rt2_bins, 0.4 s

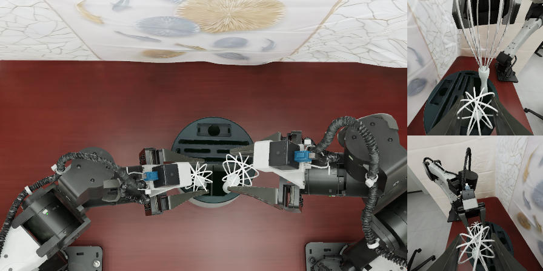R 160 -49 339, 8 96 -28, 99 -10 -9, 48. L 159 7 240, 11 -95 -28, -99 -12 0, 46. Camera 108 -1 954, 16 0 -99, -2 -100 0

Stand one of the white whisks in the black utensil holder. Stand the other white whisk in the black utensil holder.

0 125 127 94 133 125 127 144 128 128 128 128 128 128 148
